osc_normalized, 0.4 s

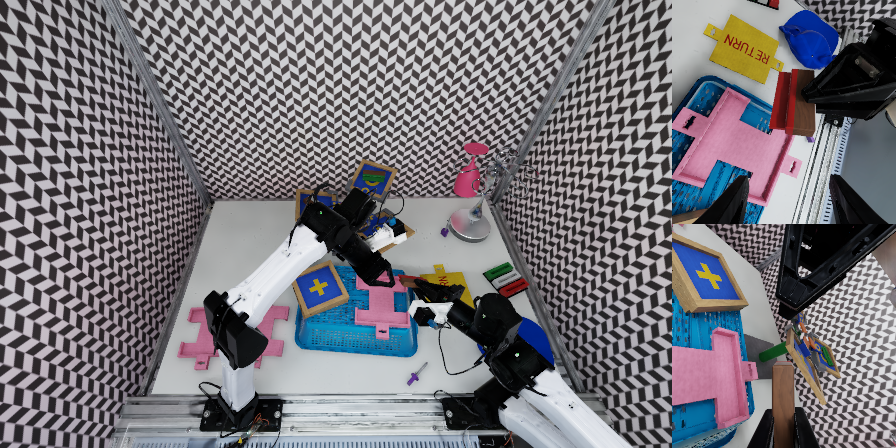R 233 -134 241, 73 66 -19, 47 -29 83, 14. L 248 -48 272, -13 -63 -76, -85 -32 41, 60. Camera -107 58 905, 63 1 -78, -1 -100 -1

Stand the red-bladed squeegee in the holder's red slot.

[0.056, -0.226, 0.032, 0.213, 0.099, -0.371, 1.00, 0.002, 0.000, 0.005, 0.001, 0.003, 0.000, -0.28]
